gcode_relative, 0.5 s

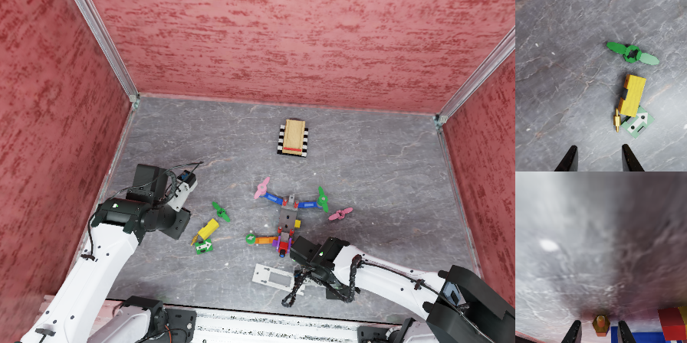R 137 -177 18, 1 -40 -92, 100 1 1, 28. L 245 264 131, 32 -14 -94, -41 -91 -1, 34. Camera 25 54 827, 47 3 -88, 8 -100 1

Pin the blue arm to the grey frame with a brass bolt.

T1 G91 G1 X0.1 Y0.1 Z-0.5 A0.1 B-0.1 C0.1 S0.0
T2 G91 G1 X0.0 Y0.0 Z0.0 A0.0 B0.0 C0.0 S33.7
